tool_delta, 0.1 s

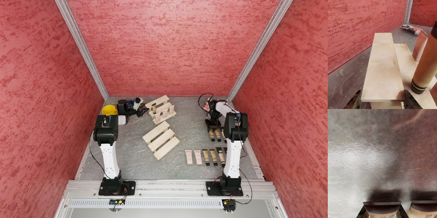R 365 880 501, 0 96 -27, 100 1 2, 33. L -128 776 645, 82 20 54, 55 1 -83, 51. Camera 894, 1 78 63, 100 -1 0

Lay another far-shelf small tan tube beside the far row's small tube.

R500500500500500500513 L500500500500500500492
